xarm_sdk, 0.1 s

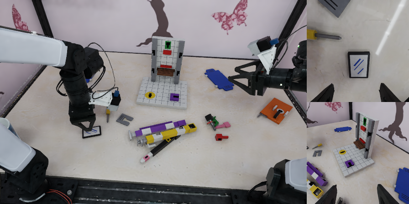R 318 -234 194, 53 79 -31, 83 -55 2, 58. L 211 225 59, 0 -2 -100, -95 -31 0, 67. Camera -193 5 543, 72 2 -69, 5 -100 3
right.set_servo_cartesian([318.2, -233.9, 194.4, 176.1, -71.6, 60.1])
right.set_gripper_position(530)
left.set_servo_cartesian([210.8, 224.9, 58.9, 179.9, -0.9, -72.2])
left.set_gripper_position(607)

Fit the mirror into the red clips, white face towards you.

right.set_servo_cartesian([319.0, -234.0, 193.1, 179.6, -71.7, 57.1])
right.set_gripper_position(536)
left.set_servo_cartesian([210.6, 224.7, 59.0, 179.9, -0.9, -72.2])
left.set_gripper_position(617)
